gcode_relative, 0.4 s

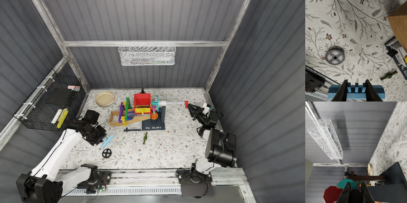R 395 -313 199, 86 52 0, 0 0 -100, 16. L 193 252 147, 15 -14 -98, 76 -61 21, 26. Camera -119 -55 894, 63 0 -78, -1 -100 -1

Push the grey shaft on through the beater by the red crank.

T1 G91 G1 X0.0 Y0.0 Z0.0 A0.0 B0.0 C0.0 S0.8
T2 G91 G1 X-11.8 Y-51.4 Z62.4 A7.8 B-9.6 C-8.2 S0.0
